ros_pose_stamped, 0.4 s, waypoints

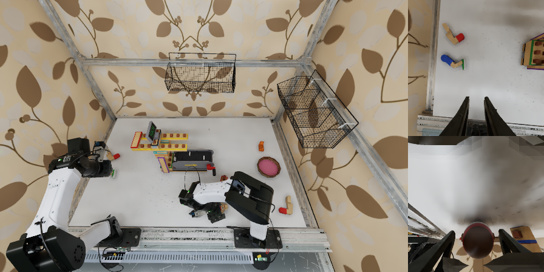R 124 -150 26, 13 -49 -86, 97 25 1, 77. L 241 363 181, 41 4 -91, 8 -100 -1, 28. Camera -112 -76 867, 63 1 -78, 1 -100 0
right_pose: {position: {x: 0.1244, y: -0.1502, z: 0.0257}, orientation: {x: 0.594, y: 0.761, z: -0.157, w: 0.209}}
right_gripper: {position: 0.0767}
left_pose: {position: {x: 0.2412, y: 0.3632, z: 0.1812}, orientation: {x: -0.977, y: -0.039, z: -0.209, w: 0.011}}
left_gripper: {position: 0.0276}

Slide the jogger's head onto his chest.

right_pose: {position: {x: 0.1246, y: -0.1502, z: 0.0251}, orientation: {x: 0.592, y: 0.762, z: -0.161, w: 0.209}}
right_gripper: {position: 0.0358}
left_pose: {position: {x: 0.2412, y: 0.3632, z: 0.1814}, orientation: {x: -0.977, y: -0.039, z: -0.209, w: 0.011}}
left_gripper: {position: 0.0278}
